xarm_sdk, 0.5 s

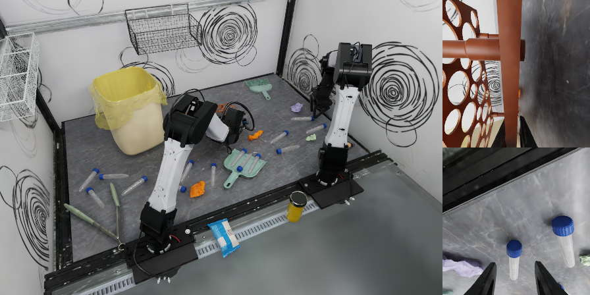R 310 -483 47, 5 13 -99, -92 40 0, 40. L 404 -36 58, 93 0 -38, -38 1 -93, 10. Camera -439 297 792, 66 -29 -69, -40 -92 0
right.set_servo_cartesian([310.1, -482.6, 47.1, 180.0, 8.0, -113.6])
right.set_gripper_position(366)
left.set_servo_cartesian([404.1, -36.4, 57.6, -112.3, 0.4, -90.4])
left.set_gripper_position(89)

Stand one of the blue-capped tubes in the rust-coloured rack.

right.set_servo_cartesian([312.8, -483.0, 20.6, 179.4, 7.8, -113.4])
right.set_gripper_position(364)
left.set_servo_cartesian([404.4, -37.2, 38.7, -112.8, 0.4, -90.9])
left.set_gripper_position(29)
